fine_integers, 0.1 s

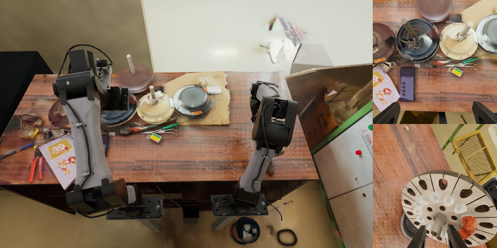R 220 -329 83, -55 -30 -78, -80 44 40, 29. L 273 244 322, 49 1 -87, 1 -100 0, 92. Camera -165 12 898, 52 -2 -86, -3 -100 0
21987,-32932,8268,13799,-20411,-786,2937,27277,24363,32249,-30368,-150,-7904,9200

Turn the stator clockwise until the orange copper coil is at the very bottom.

21561,-33144,7555,13586,-19805,-884,2814,27275,24359,32255,-30368,-149,-7907,9200
